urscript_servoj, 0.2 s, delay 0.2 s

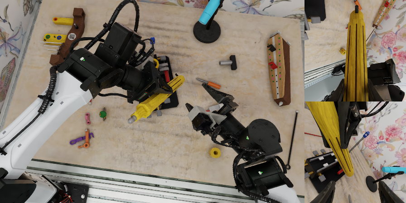R joints 23 68 34 20 -22 -44, 326 -97 225, 69 70 -21, 65 -45 62, 67. L joints -28 105 97 -53 45 -64, 324 -9 228, -4 -78 -62, 42 -58 70, 30. Camera 159 1 764, 25 4 -97, 13 -99 -1
servoj([0.3977, 1.1815, 0.5973, 0.3533, -0.3843, -0.7695]) # right
rq_move(68) # right
servoj([-0.4913, 1.8400, 1.6959, -0.9287, 0.7871, -1.1216]) # left
rq_move(172) # left

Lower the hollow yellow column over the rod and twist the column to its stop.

servoj([0.6827, 1.4766, 0.4992, 1.0685, 0.1392, -0.5373]) # right
rq_move(66) # right
servoj([-0.4444, 1.8926, 1.8286, -1.0396, 0.8506, -1.3316]) # left
rq_move(255) # left
